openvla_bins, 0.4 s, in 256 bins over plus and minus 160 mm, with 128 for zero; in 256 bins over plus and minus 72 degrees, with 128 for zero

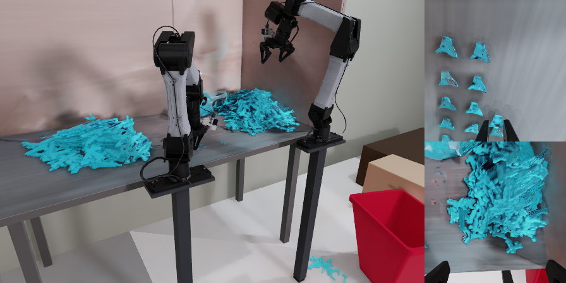R 260 -353 1302, -21 67 71, 88 -19 44, 95. L -71 18 1155, 1 89 45, 65 34 -69, 15. Camera 505, 0 -92 -40

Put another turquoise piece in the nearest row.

128 128 128 128 128 128 255 128 129 128 128 128 128 35
